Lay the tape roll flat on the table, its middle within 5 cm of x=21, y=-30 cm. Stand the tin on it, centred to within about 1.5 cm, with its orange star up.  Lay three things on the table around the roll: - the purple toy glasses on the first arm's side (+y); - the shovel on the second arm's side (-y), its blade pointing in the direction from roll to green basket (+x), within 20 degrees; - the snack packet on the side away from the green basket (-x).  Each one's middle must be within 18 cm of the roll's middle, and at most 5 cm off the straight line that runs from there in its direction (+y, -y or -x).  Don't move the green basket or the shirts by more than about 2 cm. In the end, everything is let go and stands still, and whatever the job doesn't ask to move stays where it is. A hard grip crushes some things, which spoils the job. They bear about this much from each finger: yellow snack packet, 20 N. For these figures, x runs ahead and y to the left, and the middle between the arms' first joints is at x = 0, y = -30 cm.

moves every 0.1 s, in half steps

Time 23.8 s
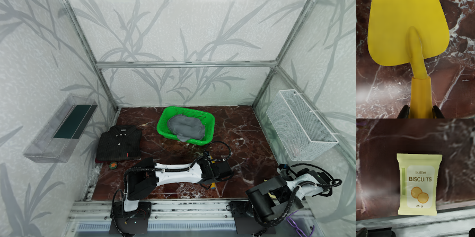C550 R625706301504599515599499483092 L543700320525591532596473503021

R490498497 L493520502502498507490
R491498498 L495510504
R493498499 L495504504
R493498499 L498502503
R493500499
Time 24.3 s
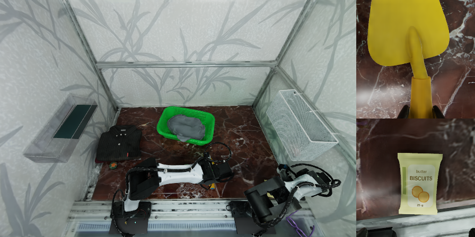C550 R625706301505599516598498483092 L542701320523591533597475503021

R496500499
hold
hold
hold
hold
R503512512500500500488 L499516507
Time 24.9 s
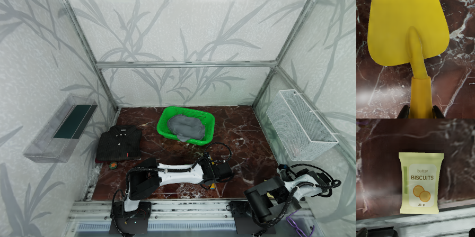C550 R624706301504599516598499482092 L542701321523591534597475503021

R507526523500500500488 L499530514
R510538530500502500494 L500544520
R519542535 L502546520
R523528526502506494500 L505528519
R524526521502506491500 L509522517499502494490
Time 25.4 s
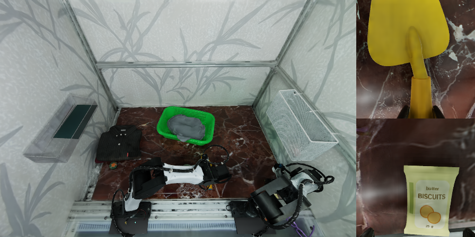C550 R623713305500599515598502482080 L541710322520592533597477504021

R524526518502504491500 L512520514501504493490
R518530516501502493500 L510524510499504494490
R519522512502502494500 L507520508
R520516510501502493500 L508514506
R517514511501502493500 L509510507
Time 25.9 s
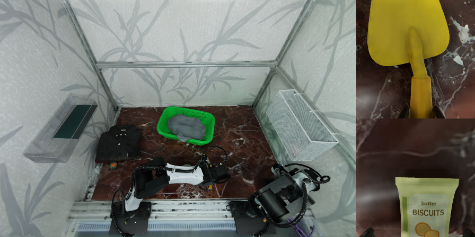C550 R624717306502599516598501481080 L541714323521592534597476503021

R514518508 L508514506
R511520509 L505518506
R514520508 L504518505
R514518508 L505514504
R514512508 L506508505
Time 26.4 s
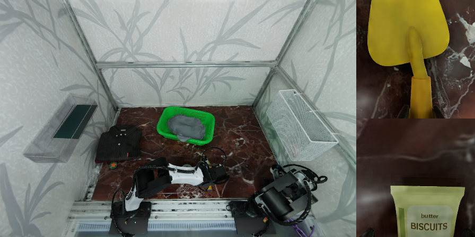C550 R625721307502599516598502481080 L541717323521592534597476503021

R512506507 L506504505
R514502505 L506500505
R510502503 L505500504
R509502502 L502500504
R508502503 L502500504
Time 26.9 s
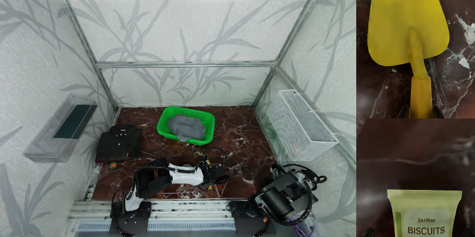C550 R625721307503599517598500481080 L542718323522591534597475503021

R506502502
R506502499
R504500498 L502500497
hold
hold
